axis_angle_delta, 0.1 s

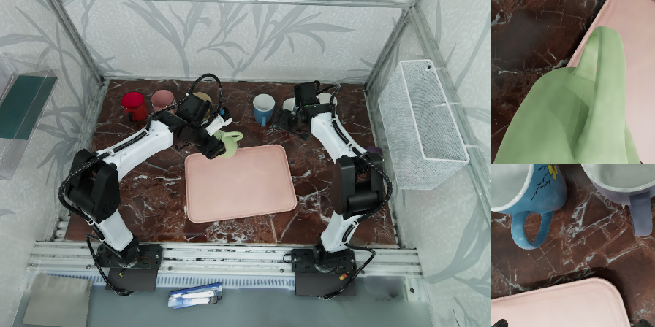R 421 -185 140, 41 26 -88, -14 -93 -34, 76. L 348 49 146, 29 -42 -86, -76 -64 6, 76. Camera -163 -46 989, 46 -1 -89, 2 -100 2

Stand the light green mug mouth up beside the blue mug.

right position: -1.7 2.8 4.8; rotation: 0.97 0.23 -0.05 10.8; gripper: 7.6
left position: 2.1 -1.0 4.8; rotation: -0.59 -0.76 -0.28 15.6; gripper: 3.6
